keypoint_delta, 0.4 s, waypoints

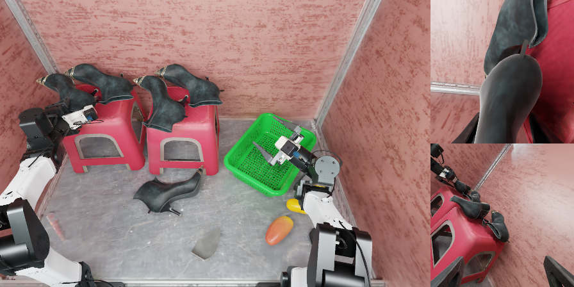R 153 538 481, -77 -25 59, 59 -62 51, 86. L -474 577 620, -4 14 99, 23 97 -12, 54. Camera 891, 1 78 63, 100 -1 0

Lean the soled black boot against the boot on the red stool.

R500500500497503498503497502 L499505501493460504511541494
